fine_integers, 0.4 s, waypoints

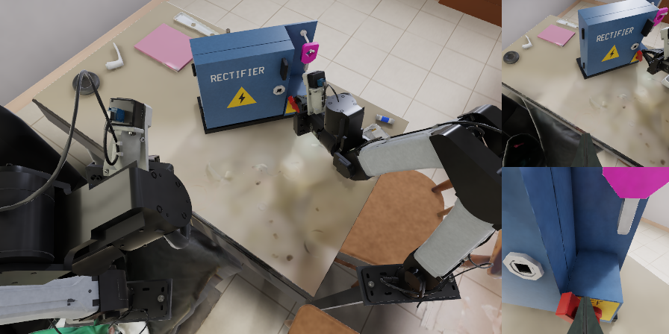R 430 -110 110, 91 31 -28, 33 -94 2, 0. L 161 173 301, 80 -14 -58, -17 -99 0, 0. Camera -60 53 693, 46 -5 -88, -6 -100 2
42999,-11043,11034,-23371,-4126,-17677,0,16142,17316,30083,27143,-2282,14044,0

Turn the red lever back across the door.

41987,-8395,9137,-23443,-4191,-17155,0,16139,17305,30086,27148,-2284,14044,0
